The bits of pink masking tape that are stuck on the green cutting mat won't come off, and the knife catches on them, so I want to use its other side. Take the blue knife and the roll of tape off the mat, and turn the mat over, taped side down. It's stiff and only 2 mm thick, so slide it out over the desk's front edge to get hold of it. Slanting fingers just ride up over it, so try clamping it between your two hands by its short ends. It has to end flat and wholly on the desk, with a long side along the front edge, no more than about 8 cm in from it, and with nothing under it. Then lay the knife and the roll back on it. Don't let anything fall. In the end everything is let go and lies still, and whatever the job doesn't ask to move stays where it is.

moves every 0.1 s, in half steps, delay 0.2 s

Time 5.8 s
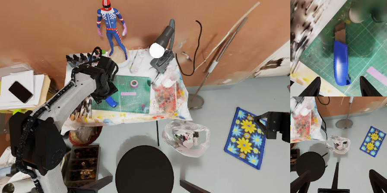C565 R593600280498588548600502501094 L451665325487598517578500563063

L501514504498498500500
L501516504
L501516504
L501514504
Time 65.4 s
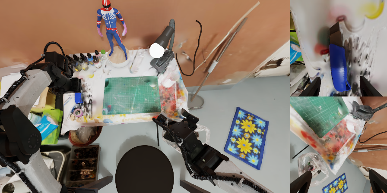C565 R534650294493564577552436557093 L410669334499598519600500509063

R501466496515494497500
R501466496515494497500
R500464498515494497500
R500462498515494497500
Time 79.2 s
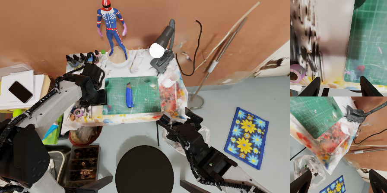C565 R535645294492559580551433554094 L440667315494599512599505513066

L434464484508510489500
L438466485508510491500
L461464491508510491500
L473472493510510492500
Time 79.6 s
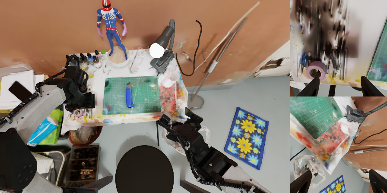C565 R535645294492559580551433554094 L425668311494599510599505514067

L483478495510510490500
L483482493510510490500
L482480499510508490500
L487476502512508490500
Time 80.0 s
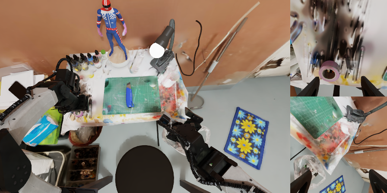C565 R535645294492559580551433554094 L419670309494599509599505513067

L493472505512508490500
L495472503512508492500
L495470505512508492500
L493472503512506492500
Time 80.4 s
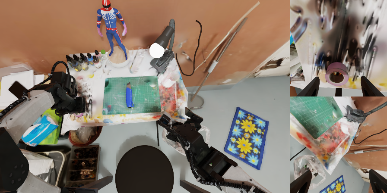C565 R535645294492559580551433554094 L416672308494599509599504513067

L493470503512506492500
L499468504512506492500
L505464507512506490500
L506462509512506490500
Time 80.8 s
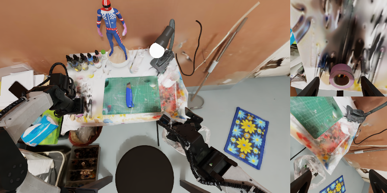C565 R535645294492559580551433554094 L414673307494599509599505513067

L507462507512506492500
L507462507510506492500
L507462505510506492500
L507462505510506492500
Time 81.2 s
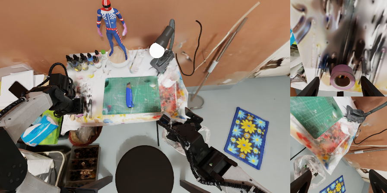C565 R535645294492559580551433554094 L414673307494599510599504512067

L507462505510506492500
L507462505510506492500
L507462505510506492500
L507466505509504494500
L506478501505504495500
L505492497
L503500494
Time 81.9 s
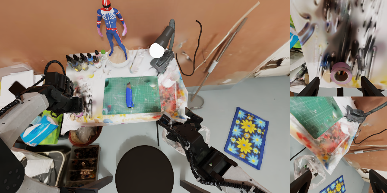C565 R535645294492559580551433554094 L414669309497599516599501511067

L501502494
L501502494
L501502494
L501500494
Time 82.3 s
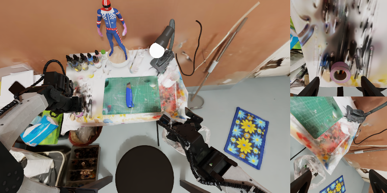C565 R535645294492559580551433554094 L415669309498599516600500510067

L501502494
L501500496
L501500496
L501500496
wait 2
L502500490
L502500486
L504500480
L504500476
L504500478
L505500483
L504500489
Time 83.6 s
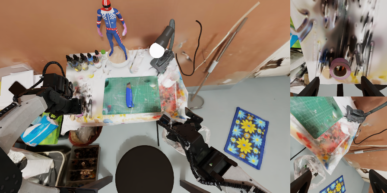C565 R535645294492559580551433554094 L415668306498599515600500510067

L503500492
L503502494
L503502496
L503502496
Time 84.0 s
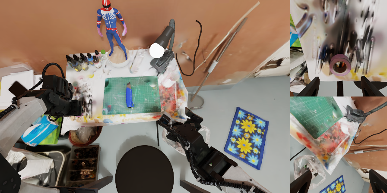C565 R535645294492559580551433554094 L415668304498599515600500510067

L503502496
L503502496
L503502496
L503502496
L503502496
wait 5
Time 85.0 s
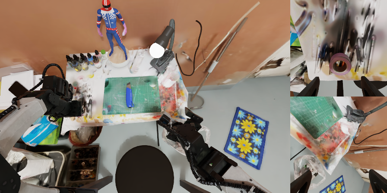C565 R535645294492559580551433554094 L415669304498599514600500510067

L502506502
L502512502
L499514504
L499516506
L498518510
L501520508
L501524508
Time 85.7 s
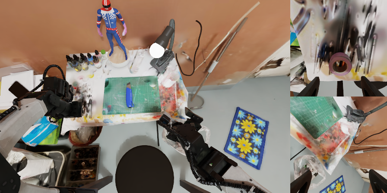C565 R535645294492559580551433554094 L415670303498599514600500510067

L501528508
L499528508
L499532506
L499536504
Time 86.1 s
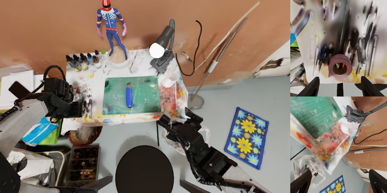C565 R535645294492559580551433554094 L415671304498599516600500510067

L502538502
L501540504
L499542504
L500544502494498499500
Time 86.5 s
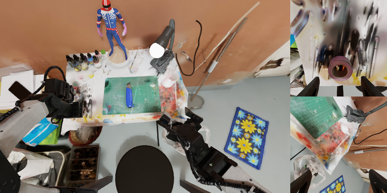C565 R535645294492559580551433554094 L415672304498598517600500510067

L500546500494500499500
L500546500494500499500
L500544500494500499500
L500544502494500499500
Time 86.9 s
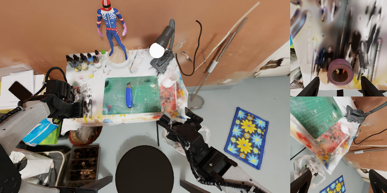C565 R535645294492559580551433554094 L415674304498598517600500510067

L502546502
L502544500494500499500
L500546498494500499500
L500546500494500499500
